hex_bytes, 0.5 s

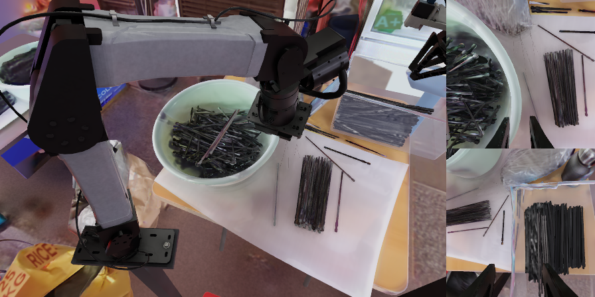R 411 353 499, -54 84 10, 44 18 88, 50. L 104 411 377, 15 94 31, 89 0 -45, 23. Camera 574, -2 78 63, 100 3 0

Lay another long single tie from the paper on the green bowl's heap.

800800800800800800744785B4095A8107297BEBE5
